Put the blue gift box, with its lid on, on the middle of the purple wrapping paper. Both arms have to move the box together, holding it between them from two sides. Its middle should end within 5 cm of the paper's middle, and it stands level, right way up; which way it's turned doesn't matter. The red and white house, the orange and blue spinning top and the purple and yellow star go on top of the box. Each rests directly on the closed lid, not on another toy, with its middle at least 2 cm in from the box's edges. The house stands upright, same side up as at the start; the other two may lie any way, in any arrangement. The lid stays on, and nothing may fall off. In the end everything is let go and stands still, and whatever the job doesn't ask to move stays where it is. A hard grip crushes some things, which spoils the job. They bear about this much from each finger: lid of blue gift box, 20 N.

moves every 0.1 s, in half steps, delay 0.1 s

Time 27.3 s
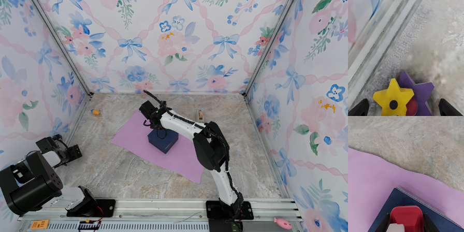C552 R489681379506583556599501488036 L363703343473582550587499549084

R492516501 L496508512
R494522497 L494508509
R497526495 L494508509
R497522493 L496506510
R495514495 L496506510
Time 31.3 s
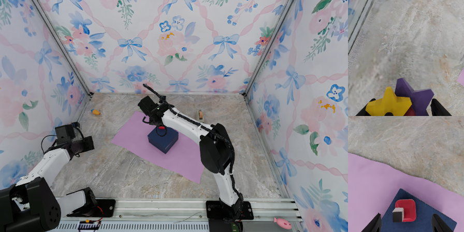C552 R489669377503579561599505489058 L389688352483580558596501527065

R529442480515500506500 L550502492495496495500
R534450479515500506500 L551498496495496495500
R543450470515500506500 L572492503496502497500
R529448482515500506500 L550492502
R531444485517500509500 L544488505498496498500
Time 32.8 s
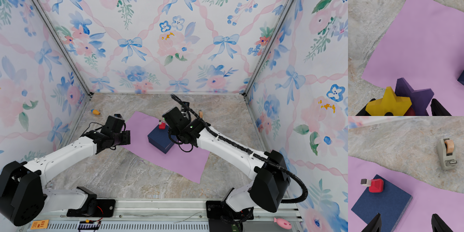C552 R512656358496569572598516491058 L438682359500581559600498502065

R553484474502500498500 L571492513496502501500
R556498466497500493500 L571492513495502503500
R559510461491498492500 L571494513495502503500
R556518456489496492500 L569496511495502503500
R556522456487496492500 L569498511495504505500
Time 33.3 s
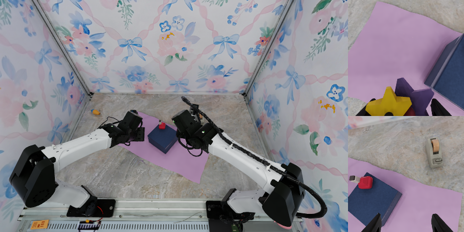C552 R521655354498569572598515489058 L457679362506581559600498493065

R552526454485496490500 L569496513495504505500
R552528456485496490500 L569496513495504505500
R552536454485496490500 L563510512495506505500
R552538456485496492500 L553524509495506505500
R545534459487496492500 L539534506495506507500
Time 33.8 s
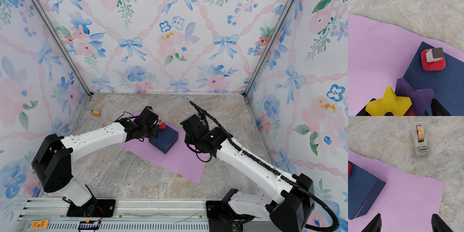C552 R530659347502576566599508488058 L474677365511581558599497485065

R531524471491496494500 L527528506497504506500
R524522474492496497500 L515522506
R524522476492496497500 L507516507
R524520476492496497500 L503518509
R522518479494496497500 L499524504
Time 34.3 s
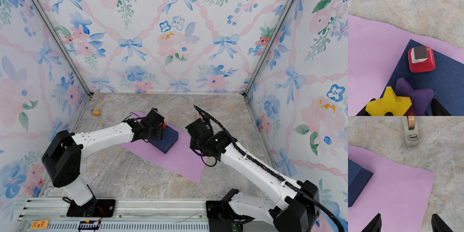C552 R536664342505579561599503487058 L478680366512581557598498482065

R519516481496496499500 L498530502
R519518481496496499500 L494534499497498506500
R517516480496496499500 L492538497495498505500
R515516482 L492538497495498507500
R512512486496496499500 L492534497495498505500
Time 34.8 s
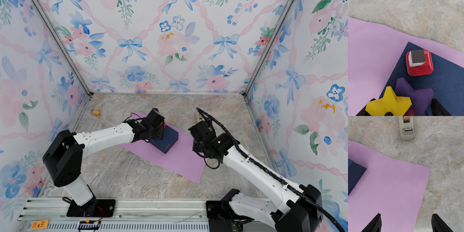C552 R539666340506581558599501487058 L479681367513580558598497482065

R510508487 L492530497495498505500
R506506491 L490526496495498505500
R505504493 L490526496495498505500
R505504493 L492526497495498505500
R505504493 L490526496495498505500
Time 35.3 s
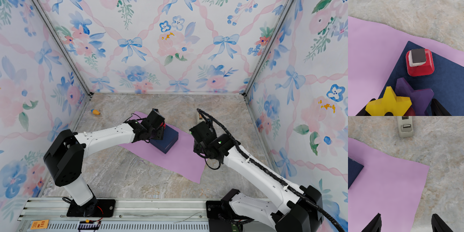C552 R540667339507582557599500488058 L479682367513581558598497482065

R503502492 L492522497497498506500
R501502496 L492514497
L496504501
hold
hold
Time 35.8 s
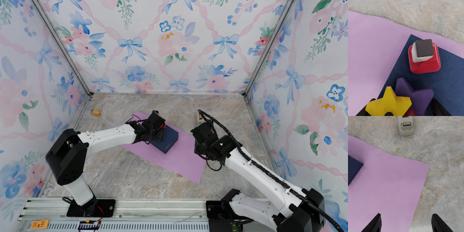C552 R540668338506582557599501489058 L478685366511582556598499482065

hold
hold
hold
L500500500500500500514
L500500500500500500507
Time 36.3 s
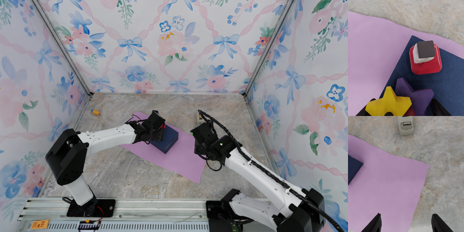C552 R540668338506582557599501489058 L478685366510582557598500482067

hold
hold
hold
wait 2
L498470500500498500500
L496438499502494498500
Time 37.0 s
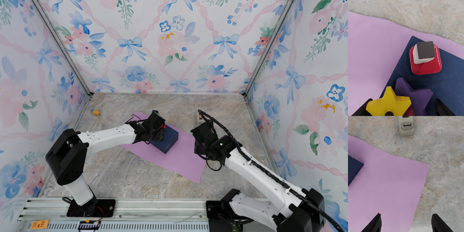C552 R540668339505582557599501489058 L478685366510582557598500482072

L474414512509482495500
L451398525517468493500
L426406531520464491500
L413414537522462491500
L410426540522464491500
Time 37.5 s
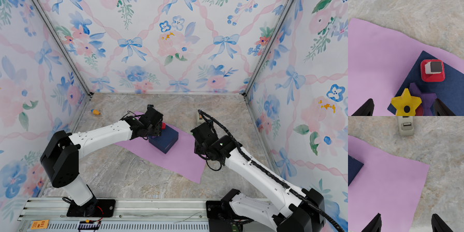C552 R540668339505582557599501489058 L473675370505578562600499494072

L411440536519466493500
L413450535519468493500
L413454537519470493500
L439460527517478493500
L441458529520478491500
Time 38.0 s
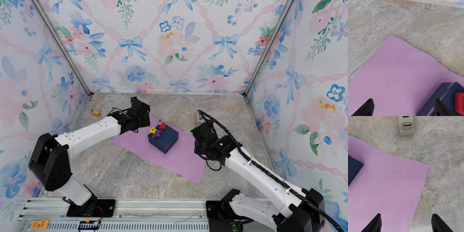C552 R540668339505582557599501489058 L456668378492572569599497515072

L436460530522474491500
L432460534522472489500
L421460538524468490500
L419460538526470490500
L421462538526470490500
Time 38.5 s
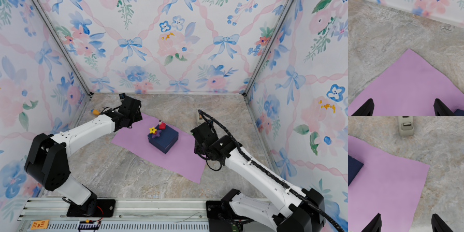C552 R540668339505582557599501489058 L443667384482566573595493530072

L419464540522470491500
L420464542515472492500
L418470544511472496500
L446474534507480495500
L448486534503482496500
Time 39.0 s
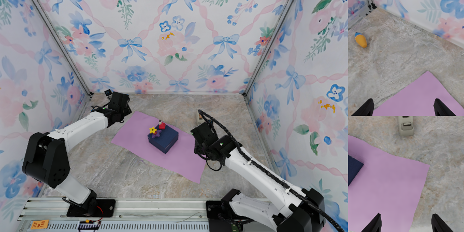C552 R540668339505582557599501489058 L427665392469562572587488547072

L442496533498480498500
L427504539494474499500
L441502527496480499500
L444510523494480499500
L444516521494478499500
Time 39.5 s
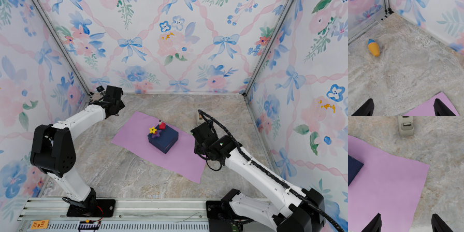C552 R540668339505582557599501489058 L415667399460563566580489559072

L432524534492474499500
L444518521494480499500
L445526517494480499500
L448530518494478499500
L441538529494474499500
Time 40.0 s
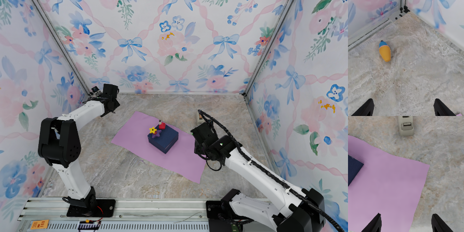C552 R540668339505582557599501489058 L404673404452566558572491569072

L450530518494480501500
L449532512494478501500
L449532516494478501500
L445536526494476499500
L451534514494480501500
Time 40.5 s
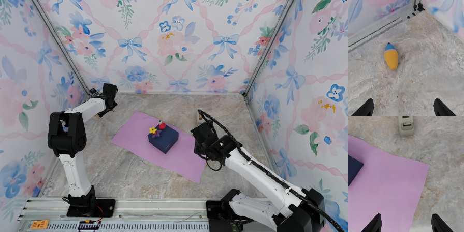C552 R540668339505582557599501489058 L396682410446568549563494578072

L457530505494480501500
L465522504494484501500
L468516511496484499500
L468516507496486501500
L471516501496486501500
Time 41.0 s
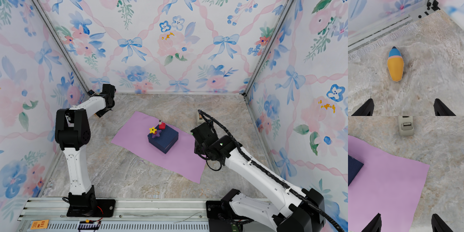C552 R540668339505582557599501489058 L389689413441570541555497584072

L476512498496490501500
L478508500496490501500
L478506500496490501500
L478506500496490501500
L480508499496492501500
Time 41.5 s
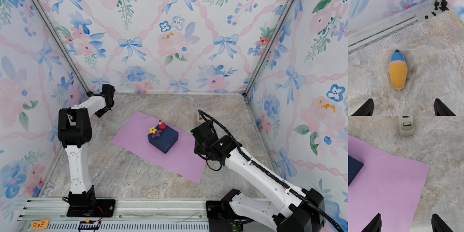C552 R540668339505582557599501489058 L386692414439570537550498586072

L485506495496492501500
L487502494496494501500
L489498494496496501500
L491496494
L491494494
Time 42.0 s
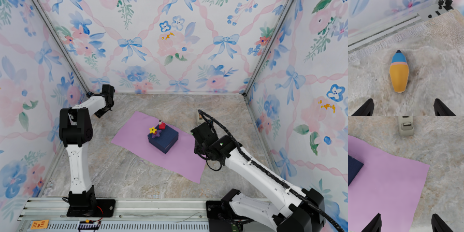C552 R540668339505582557599501489058 L384694414439571535549499587072

L490494496
L490496496
L495500495
L497504495
L500504498
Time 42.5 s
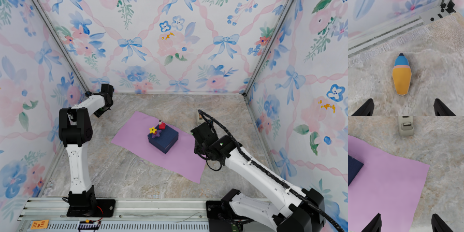C552 R540668339505582557599501489058 L383693414438571534548500588072

hold
hold
hold
hold
L483514507502496500495
L468526513502494500495
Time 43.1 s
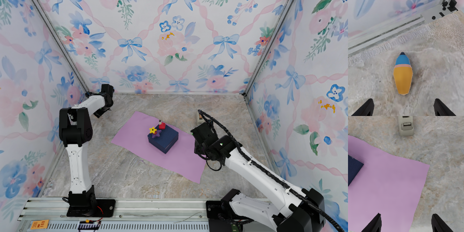C552 R540668339505582557599501489058 L383694414438571533547500588071

L468526513502494500490
L467528515502496500490
L474518520504498501494
L480514525506502501500
L486508522506502501500
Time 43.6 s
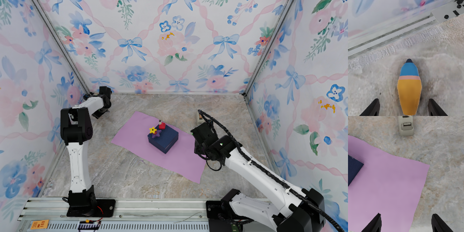C552 R540668339505582557599501489058 L377700415436571529543502590058

L489508518
L491506519
L491508519504504501500
L489510517
L487510516
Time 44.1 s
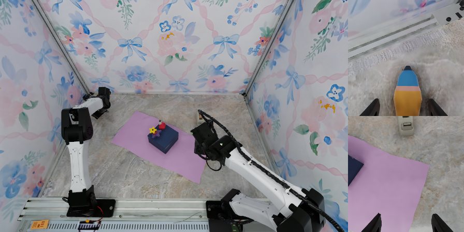C552 R540668339505582557599501489058 L374703416436571529543501590058

L487508518
L491504517504506499500
L497502516504506499500
L502500514504506499500
L504500511502506498500
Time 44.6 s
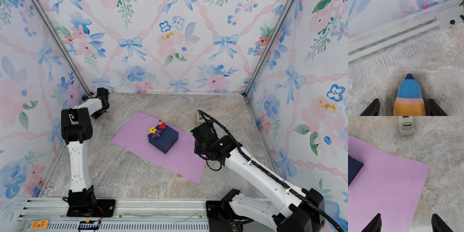C552 R540668339505582557599501489058 L372704417435570530542501591058

L504502511500506498500
L505502509500506498500
L505502509
L505502507
L503502505
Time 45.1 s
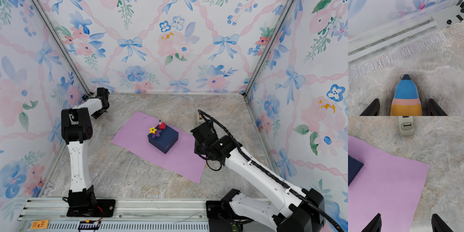C552 R540668339505582557599501489058 L372704418436570531544500590058

hold
hold
hold
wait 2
L500498500500500500495
L500498500500498500495
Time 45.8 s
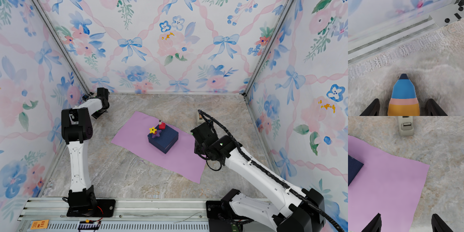C552 R540668339505582557599501489058 L372705419437570532545500589057

L500498500500498500490
L500500498500500500490
L501502496498500500490
L501504494498500500490
L501504494498500500490
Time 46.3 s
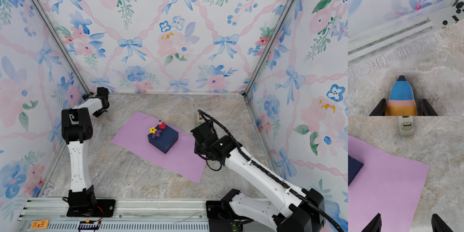C552 R540668339505582557599501489058 L372704419437570532545499589040

L501502494498500500490
L501504494498500500490
L501504494498500500490
L501504494498500500495
L501504494498500500495
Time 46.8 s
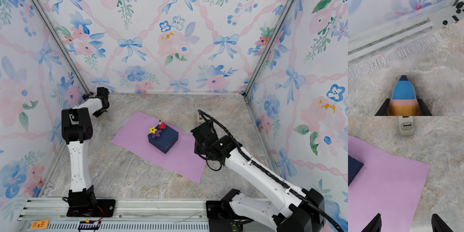C552 R540668339505582557599501489058 L372704419436570532545499589033

L503470494498502500495
L505438493498504500505
L529404482498512500500
L552368476500520500500
L577344472506526501500
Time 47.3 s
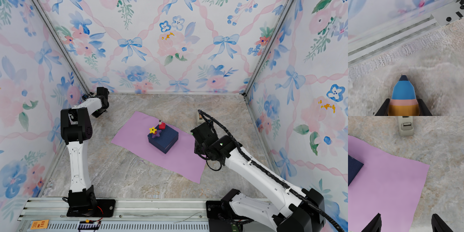C552 R540668339505582557599501489058 L373702416437572530546503589033

L567368488510522502500
L577382486508524499500
L581400474504524501500
L594398458500528500500
L591392462504526501500
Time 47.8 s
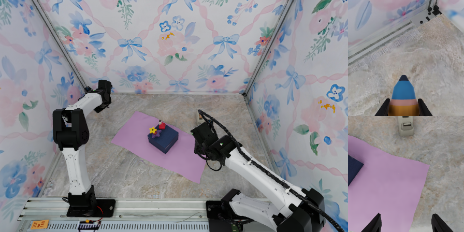C552 R540668339505582557599501489058 L388683412442572540558502581033

L590392470508524499500
L580408470506522499500
L551438474504514501500
L553450472502514500500
L562450469502516500500
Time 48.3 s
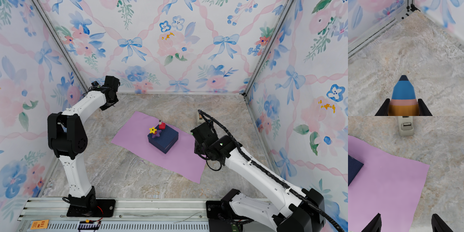C552 R540668339505582557599501489058 L404670406449571548569501572033

L574444465504518499500
L561442473508516499500
L561444473511514498500
L564454470509514497500
L574460465508514499500
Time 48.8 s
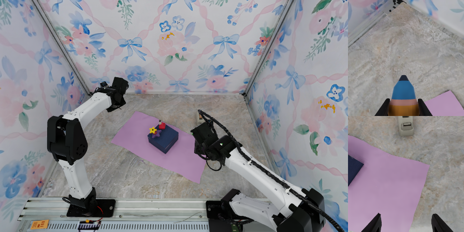C552 R540668339505582557599501489058 L417667401454572552577503564033

L561460473509510497500
L563460474511510498500
L559460471511508498500
L568460464511510498500
L553458472511508498500
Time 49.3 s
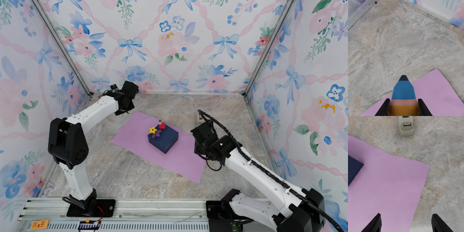C552 R540668339505582557599501489058 L431667395460573555583503555033

L557458473512508498500
L555460470512508500500
L564462466510508500500
L551460472510506500500
L555460472511508498500
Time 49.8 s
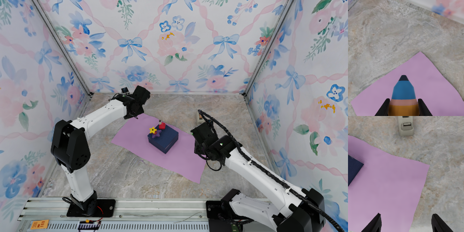C552 R540668339505582557599501489058 L444667390466573559588503548033

L557460475512508498500
L567460472513510496500
L554460478513506496500
L556462477511506496500
L560464479511506498500
